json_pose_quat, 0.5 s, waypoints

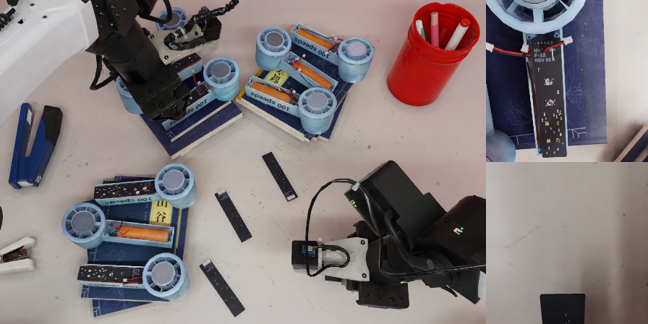R 141 -161 62, 6 26 -96, 100 -7 4, 18. L 393 100 136, 12 -22 -97, -85 -52 1, 71. Camera -2 -3 711, 44 -2 -90, -2 -100 1
{"right": {"position": [0.141, -0.161, 0.062], "rotation": [0.073, -0.725, -0.676, -0.111], "gripper": 0.018}, "left": {"position": [0.393, 0.100, 0.136], "rotation": [0.068, 0.865, -0.486, 0.108], "gripper": 0.071}}

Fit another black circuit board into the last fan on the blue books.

{"right": {"position": [0.180, -0.111, 0.137], "rotation": [0.268, -0.656, -0.643, -0.291], "gripper": 0.000}, "left": {"position": [0.326, 0.085, 0.172], "rotation": [0.279, 0.752, -0.534, 0.267], "gripper": 0.074}}
